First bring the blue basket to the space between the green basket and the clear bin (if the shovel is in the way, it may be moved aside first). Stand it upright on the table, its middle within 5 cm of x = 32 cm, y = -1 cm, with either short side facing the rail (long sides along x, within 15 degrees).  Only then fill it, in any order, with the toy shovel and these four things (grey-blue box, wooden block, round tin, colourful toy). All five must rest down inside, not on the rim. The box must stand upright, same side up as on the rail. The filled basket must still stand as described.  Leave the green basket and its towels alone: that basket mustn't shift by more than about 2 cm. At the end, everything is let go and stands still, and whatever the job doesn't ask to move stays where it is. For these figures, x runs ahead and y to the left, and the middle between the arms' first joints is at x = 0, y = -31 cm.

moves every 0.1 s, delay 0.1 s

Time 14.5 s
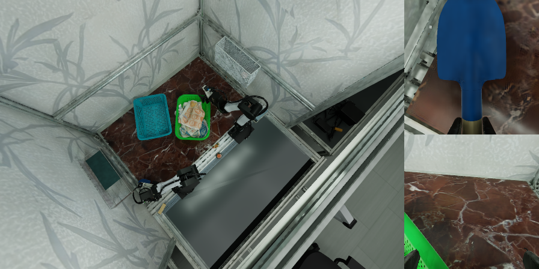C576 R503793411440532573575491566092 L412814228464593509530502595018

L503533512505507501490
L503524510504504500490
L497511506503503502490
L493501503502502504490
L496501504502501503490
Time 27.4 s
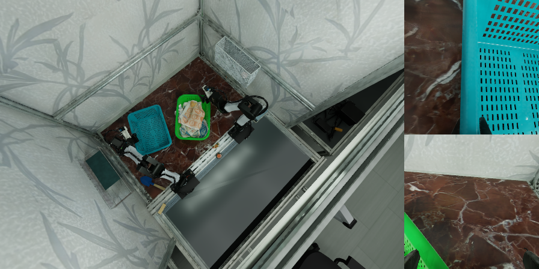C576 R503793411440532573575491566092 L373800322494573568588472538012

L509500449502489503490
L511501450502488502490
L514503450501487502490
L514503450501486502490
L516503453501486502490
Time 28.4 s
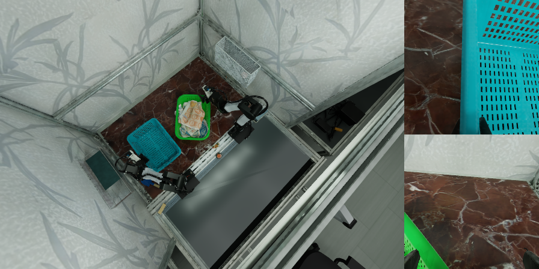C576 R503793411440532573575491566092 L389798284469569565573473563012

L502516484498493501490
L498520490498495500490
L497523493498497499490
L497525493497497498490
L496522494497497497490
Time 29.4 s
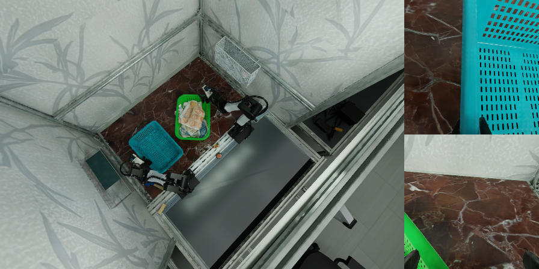C576 R503793411440532573575491566092 L392803280465569564570474567012

L498512495498498497490
L498507496
L499505497
L500504498
L500503498
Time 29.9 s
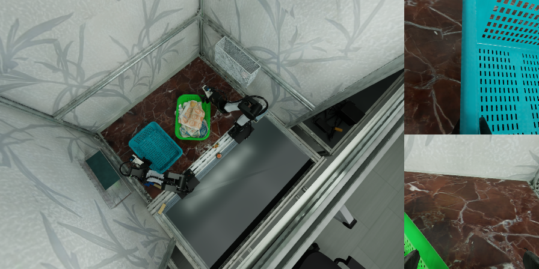C576 R503793411440532573575491566092 L392805279466570562567472568012

L501503499
L501503499
L501502499
L501502499
L501502499
L501502499
L501502499
L501502499
L501502499
L501502499
L501502499499500500540
L501502499499500500540
L501501500499500500540
L500499501500500500520
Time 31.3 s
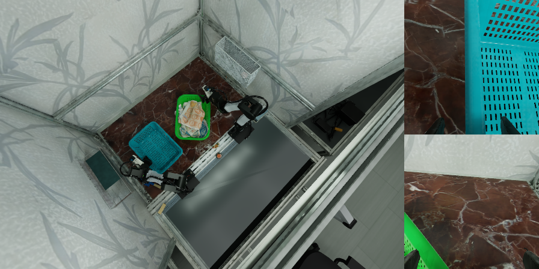C576 R503793411440532573575491566092 L392806279465571562568473568053

L501498501500499499514
L501498501
L501498502
L500498501
hold
L504486496496500504500
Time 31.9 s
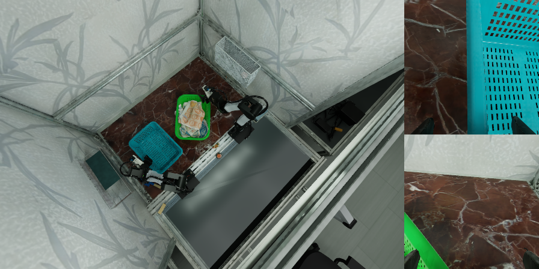C576 R503793411440532573575491566092 L391807279465571561568474569069

L507474492491500509500
L512458486487499515500
L513449482484498519500
L517456469491486514500
L520466458500475508500
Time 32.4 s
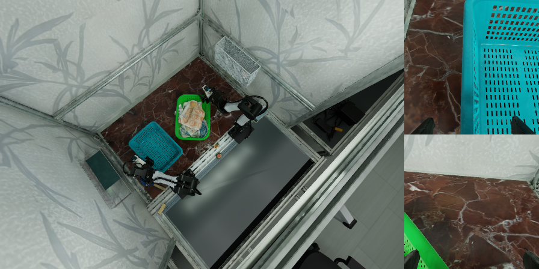C576 R503793411440532573575491566092 L396794274453571552568491573069

L523485449506466503500
L525502443509462498500
L523511443510460496500
L520512443510459497500
L518512444508459499492
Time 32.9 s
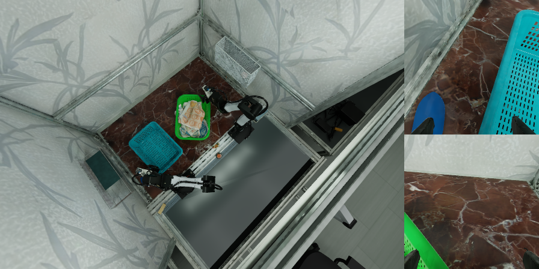C576 R503793411440532573575491566092 L405787255429563531532490594069

L517514442507459498492
L516517440504459496490
L515519438503459495494
L517522439501460492492
L518522438500461491495
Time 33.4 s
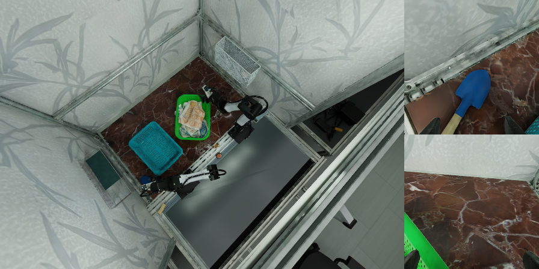C576 R503793411440532573575491566092 L412793232424565494478483596056

L521521438499462489495
L524523438499462488500
L529521439498462488500
L531517440497462489500
L529512446495466491500
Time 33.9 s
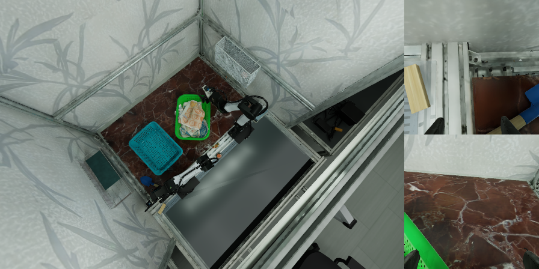C576 R503793411440532573575491566092 L423804209450578463431490572050

L526509452495471493500
L515502467494481497500
L507497478494489500500
L500495488495495501500
L499496491496497501500
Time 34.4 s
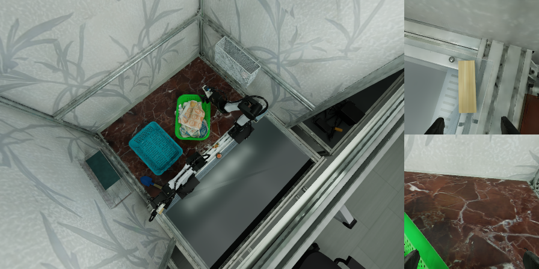C576 R503793411440532573575491566092 L431808197471582450413499549050

L499497493496498501500
L499497493497498501500
L499498495497499501500
L499499497
hold
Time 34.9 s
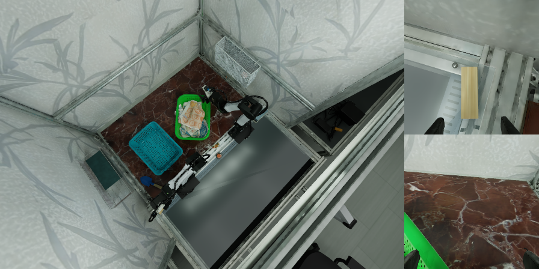C576 R503793411440532573575491566092 L431807195471580447412499548050

hold
hold
hold
hold
L495510491498500502500
L490519481496499505500
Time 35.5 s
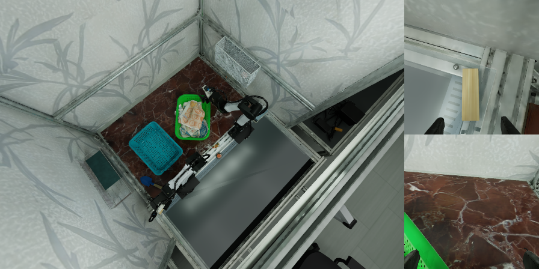C576 R503793411440532573575491566092 L431807194471579446412499547050

L490527481496499504500
L489525482496501504500
L488515486496502504500
L489510488496502504500
L490505491497503503500
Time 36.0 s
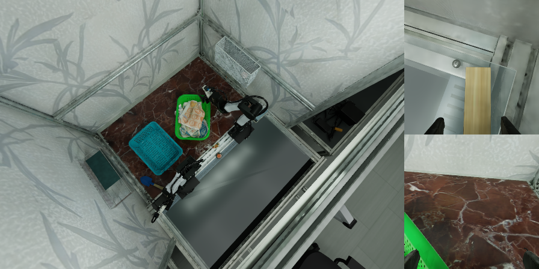C576 R503793411440532573575491566092 L431821191474581447410500544050

L493505494498503502500
L495504496499503502500
L497505499500503501500
L498505501
L499505503502503499500
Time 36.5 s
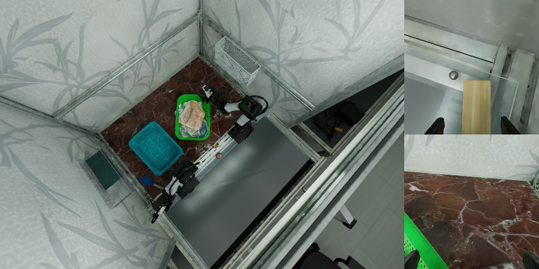C576 R503793411440532573575491566092 L429823188472579445410500544050

L500505504503502499500
L501505505503502499500
L501505505503502499460
L501505505503502499460
L501505506503502499469
